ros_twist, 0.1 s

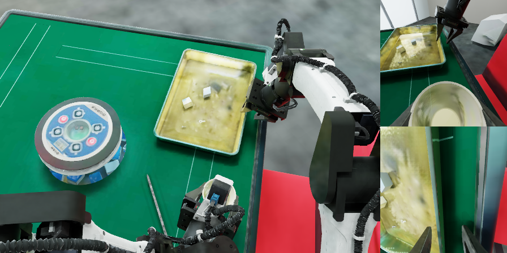R 481 -55 34, 10 38 -92, -6 -92 -39, 38. L 231 -15 83, 93 -18 -33, -20 -98 -2, 65. Camera -4 -3 720, 51 11 -85, 22 -98 1

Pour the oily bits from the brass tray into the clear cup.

right_twist: {linear: {x: 0.008, y: 0.012, z: -0.024}, angular: {x: 0.00, y: 0.00, z: 0.00}}
right_gripper: {position: 0.036}
left_twist: {linear: {x: 0.000, y: 0.000, z: 0.000}, angular: {x: 0.00, y: 0.00, z: 0.00}}
left_gripper: {position: 0.050}
